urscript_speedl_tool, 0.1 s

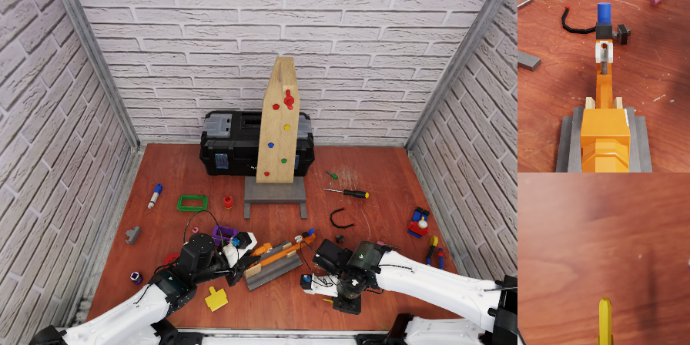R 230 822 219, 0 100 -5, 23 5 97, 3. L -3 748 316, 83 38 41, 45 0 -89, 16. Camera 887, 1 78 63, 100 -1 0

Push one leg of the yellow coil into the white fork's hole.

speedl(in_tool([0.020, 0.001, -0.002, 0.10, -0.03, 0.69]), a=5) # right
rq_move(255) # right
speedl(in_tool([0.000, 0.000, 0.000, 0.00, 0.00, 0.00]), a=5) # left
rq_move(229) # left
